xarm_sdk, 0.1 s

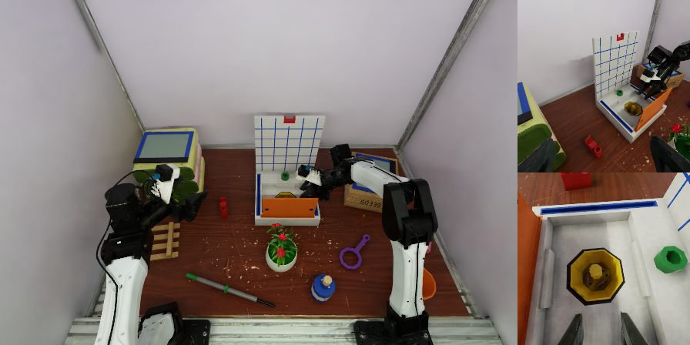R 445 -93 78, 6 72 -69, 100 -10 -1, 32. L 304 248 307, 79 -58 -21, -59 -81 0, 88. Camera -117 54 883, 63 2 -78, 1 -100 -1
right.set_servo_cartesian([444.5, -93.0, 78.4, -179.3, -46.6, 83.9])
right.set_gripper_position(304)
left.set_servo_cartesian([303.8, 248.4, 307.2, 178.8, -78.0, -35.0])
left.set_gripper_position(841)

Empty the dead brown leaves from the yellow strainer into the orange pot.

right.set_servo_cartesian([440.9, -75.5, 75.7, -178.7, -50.1, 87.6])
right.set_gripper_position(305)
left.set_servo_cartesian([303.6, 248.2, 307.0, 178.5, -78.0, -34.8])
left.set_gripper_position(850)
